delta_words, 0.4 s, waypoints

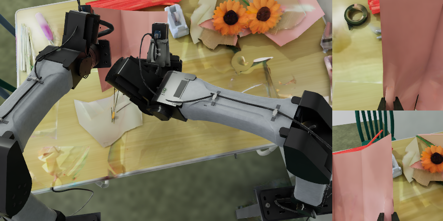R -22 648 399, 10 42 90, 99 -2 -10, 9. L -203 713 443, -5 79 61, 100 2 6, 8. Camera 852, -2 93 36, 100 2 0

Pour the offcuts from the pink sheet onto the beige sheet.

R right 8 up 1 near 23 tipaway 4 cw 1 tipleft 1 close 6 L left 2 up 5 near 19 tipaway 4 cw 1 tipleft 1 close 6
